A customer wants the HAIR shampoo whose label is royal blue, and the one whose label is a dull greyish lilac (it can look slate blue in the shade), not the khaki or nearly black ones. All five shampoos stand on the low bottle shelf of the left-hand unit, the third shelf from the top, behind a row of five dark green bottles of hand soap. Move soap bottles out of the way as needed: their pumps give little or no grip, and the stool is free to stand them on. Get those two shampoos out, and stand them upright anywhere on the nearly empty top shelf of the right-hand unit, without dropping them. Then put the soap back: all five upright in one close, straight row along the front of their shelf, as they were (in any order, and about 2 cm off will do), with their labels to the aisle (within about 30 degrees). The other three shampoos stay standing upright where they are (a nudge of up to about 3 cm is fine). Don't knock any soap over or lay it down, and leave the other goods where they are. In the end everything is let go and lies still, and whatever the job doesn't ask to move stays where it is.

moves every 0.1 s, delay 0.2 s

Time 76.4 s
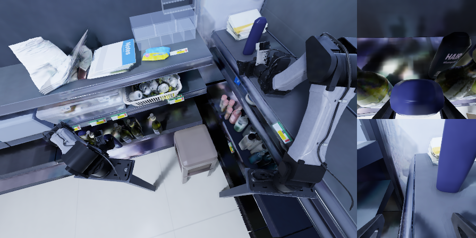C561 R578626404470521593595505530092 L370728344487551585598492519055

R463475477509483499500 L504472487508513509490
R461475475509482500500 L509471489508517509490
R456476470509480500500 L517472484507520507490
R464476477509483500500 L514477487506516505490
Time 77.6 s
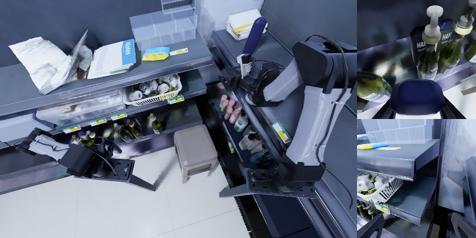C561 R547627382432516571573507568092 L379721333511549586599502486055

R467484474508483501500 L530474506507518494490
R466487473508483501500 L534472505506518493490
R461493467507481501500 L538469505506520493490
R467497471505484501500 L534470505507517492490
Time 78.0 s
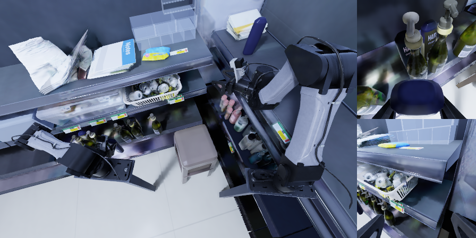C561 R539626377423513563564505577092 L383719334522550584596504473055

R468505471504484501500 L536466504507517491490
R469514471502484500500 L540461502506517491490
R464520468501482500500 L545455502506518490490
R470514473502484500500 L538459502506515490490
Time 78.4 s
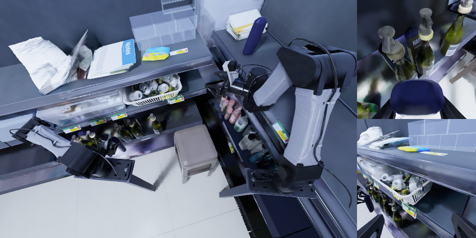C561 R528627369414511550551504586092 L392715336536551578589505455055

R472514475503485501500 L539459500505514490490
R471514478504485501500 L542456499505515489490
R466519477504483501500 L549450498504517489490
R472514480504486501500 L541456498503513488490
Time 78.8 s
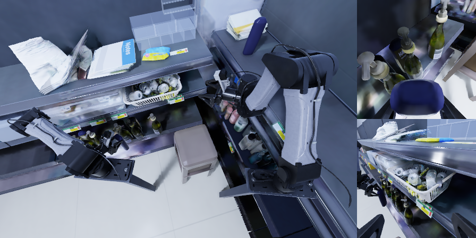C561 R519634363408511538539505592092 L400708337548550572581506442055

R475516481504487501500 L541456497503513488490
R476520481504487501500 L542455496502513488490
R471526480504485501500 L548450496502515488490
R476521481503487501500 L542456496501512488490
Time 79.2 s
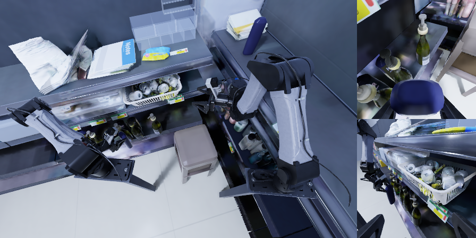C561 R511642358404510528528504596092 L409700337558550564571507430055

R478521482503487501500 L541457495500512488490
R478523483503488501500 L542456494500512488490
R475530483503487501500 L548451493499514487490
R480525482502488501500 L541457492499511487490
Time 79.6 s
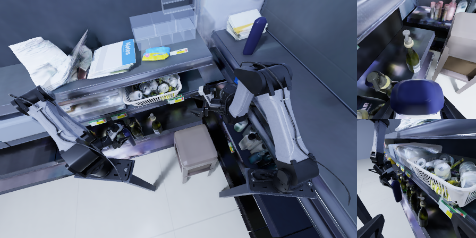C561 R504650355402509518518503598092 L418693338566550555560508421055

R480525481502488501500 L542459491498510487490
R479525483502488501500 L544459491497510487490
R475531482502487501500 L551455491497512487490
R480526481501488500500 L541460494498509488490
